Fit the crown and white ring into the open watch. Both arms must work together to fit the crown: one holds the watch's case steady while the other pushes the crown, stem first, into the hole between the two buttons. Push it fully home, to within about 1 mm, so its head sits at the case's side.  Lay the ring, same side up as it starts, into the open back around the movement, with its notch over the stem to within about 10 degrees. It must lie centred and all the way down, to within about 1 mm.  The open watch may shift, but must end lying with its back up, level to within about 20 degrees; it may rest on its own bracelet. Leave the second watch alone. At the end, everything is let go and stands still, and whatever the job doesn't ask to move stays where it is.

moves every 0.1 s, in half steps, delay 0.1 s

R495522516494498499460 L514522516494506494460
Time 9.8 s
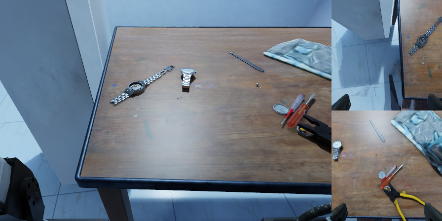C542 R579515349502587550600498500094 L441520347498590543600501503093

R488546530488494500460 L529544529487512487460
R485568544482494498460 L539564543481518481460
R482578552479492499469 L547572550481520477460
R484574553480494497477 L551570550484522476467
R490548536489496498492 L540544534493518481486
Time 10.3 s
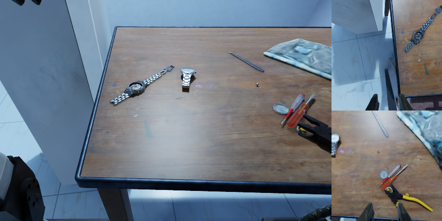C542 R577526356499591541600499505028 L445530352507594532600493497020

R491548534490496496500 L542542535493518481500
R488554535488496497500 L544546536489520479500
R483570543483494497500 L551560543485522474500
R486560534485496498500 L542548535487518478500
R488560530485496498500 L543544533489518479500
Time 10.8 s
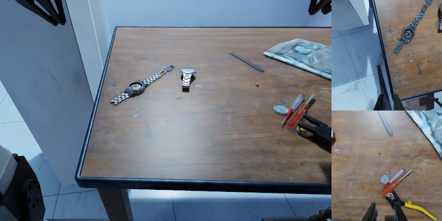C542 R574537364499595532600498509024 L451541359520596521598482488013

R488558530486496496500 L546544533490520478500
R484570537482494496500 L552554541487522476500
R487558529483494497500 L542540535491518480500
R488558528485494498500 L542536535492518479500
R488552530488494497500 L545534534493518477500
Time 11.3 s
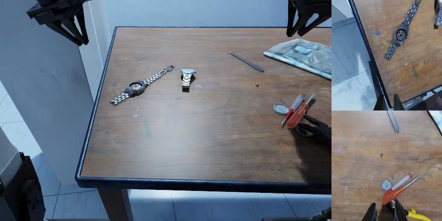C542 R572550370498598521599499513024 L458554365531595507594470482013

R486562538486492496500 L551546543489520472500
R488548530488492497500 L543540529489518477500
R489552529486492496500 L543542526487518476500
R491552527486492496500 L545540525487518476500
R486564534483490497500 L550548533484520472500
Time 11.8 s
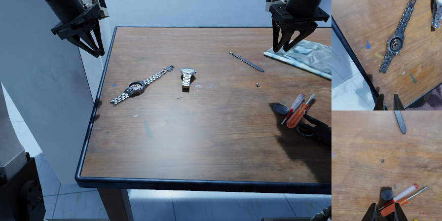C542 R570562376499599512599499516024 L463564373541591498588460476013

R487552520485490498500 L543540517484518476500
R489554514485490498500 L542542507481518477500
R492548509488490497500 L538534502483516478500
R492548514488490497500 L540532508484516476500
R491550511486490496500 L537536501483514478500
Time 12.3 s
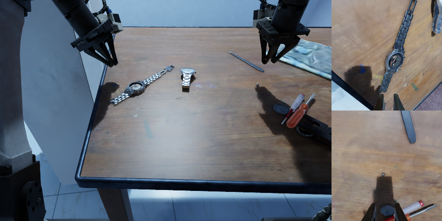C542 R569574381499600504598500520024 L468575379549586487581450470013

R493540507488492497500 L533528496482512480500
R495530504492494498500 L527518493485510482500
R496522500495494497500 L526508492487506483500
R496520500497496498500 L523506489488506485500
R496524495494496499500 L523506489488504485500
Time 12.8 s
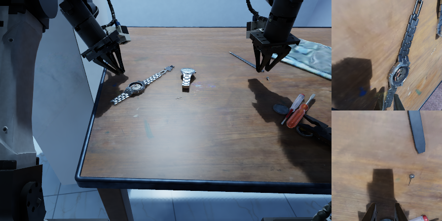C542 R568581383500600501598500522024 L471583381553582479576443468013

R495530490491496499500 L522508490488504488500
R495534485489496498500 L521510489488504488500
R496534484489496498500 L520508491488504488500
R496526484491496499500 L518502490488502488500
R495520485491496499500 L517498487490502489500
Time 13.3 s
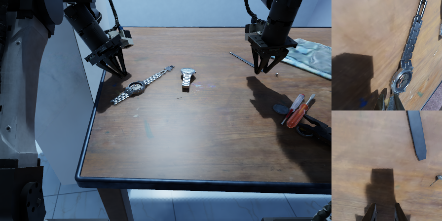C542 R568583385500600502598500522024 L473586382554581477574441468013

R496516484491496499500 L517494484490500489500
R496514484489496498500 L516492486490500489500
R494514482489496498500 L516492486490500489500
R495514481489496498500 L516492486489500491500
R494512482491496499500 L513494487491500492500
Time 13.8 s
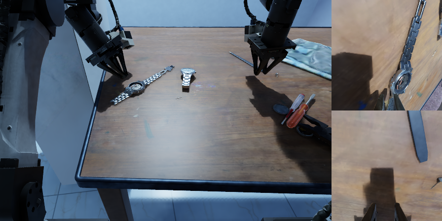C542 R568585385500600502597500522024 L473586382556579476573439468013

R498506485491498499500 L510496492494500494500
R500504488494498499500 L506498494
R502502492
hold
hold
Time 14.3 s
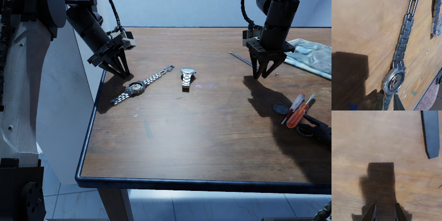C542 R567586382500600498597500524024 L475585380558577473571436470013

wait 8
R511496509502510501500
R520492517502518501500
R539488528502532501500
R553488537502542501500
R562490536499550502500
R559494527497550501500
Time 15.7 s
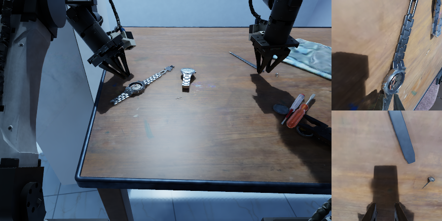C542 R572584387501600500599499513024 L475585380558577473571436470013

R542496516495540501500
R533500511495534501500
R530502509495532501500
R527502509496528502500
R525502508497526501500
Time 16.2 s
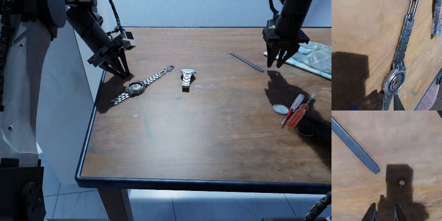C542 R579583392500600499600499492024 L475585380558577473571436470013

R526502507497524501500
R520502505497518501500
R517506506499518502500
R517510506499518502500
R519512507499520502500
